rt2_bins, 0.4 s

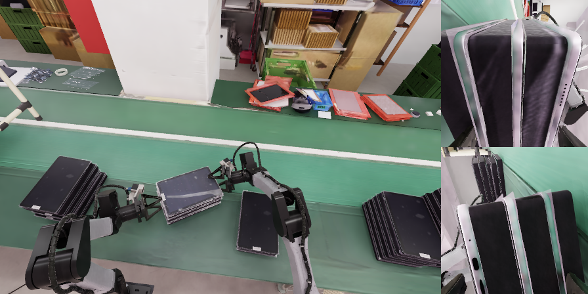R 439 39 93, -18 95 -26, -1 -26 -97, 91. L 301 243 113, 50 -85 -17, 5 -17 98, 74. Camera -42 -14 890, 66 4 -75, 10 -99 3

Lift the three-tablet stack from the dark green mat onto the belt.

0 135 122 122 123 131 119 8 136 125 130 127 131 124 56
